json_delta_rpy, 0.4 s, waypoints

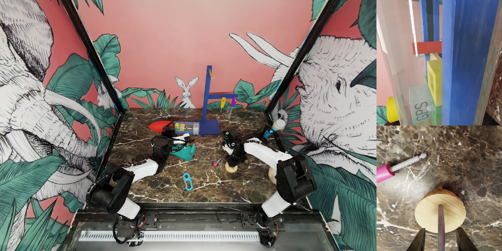R 269 -201 61, 1 -1 -100, 42 -91 1, 35. L 417 139 207, 97 -20 -9, -11 -8 -99, 71. Camera -106 52 886, 62 0 -78, 0 -100 0

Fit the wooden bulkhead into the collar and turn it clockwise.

{"right": {"position": {"x": 0.1, "y": 0.0, "z": -0.4}, "grip": 0.00}, "left": {"position": {"x": 0.0, "y": 0.0, "z": -0.2}, "rotation": {"roll": 0.0, "pitch": 0.1, "yaw": 0.0}, "grip": 0.32}}
